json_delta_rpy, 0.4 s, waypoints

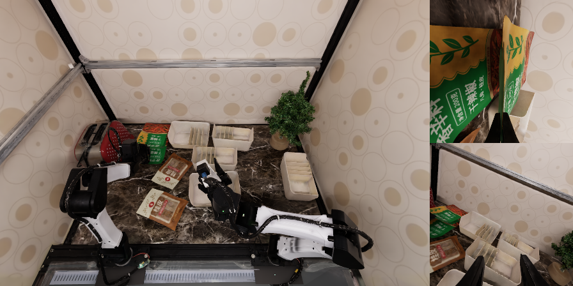R 242 -43 320, 97 23 -1, 22 -90 38, 41. L 488 298 92, 85 -6 -52, 52 -2 85, 3. Camera -123 -58 889, 63 0 -78, 0 -100 0

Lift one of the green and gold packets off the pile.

{"right": {"position": {"x": 0.4, "y": 2.3, "z": 12.2}, "rotation": {"roll": 1.6, "pitch": -0.8, "yaw": 0.5}, "grip": 0.42}, "left": {"position": {"x": -14.7, "y": -12.0, "z": 67.8}, "rotation": {"roll": 1.3, "pitch": -5.0, "yaw": -3.2}, "grip": 0.00}}
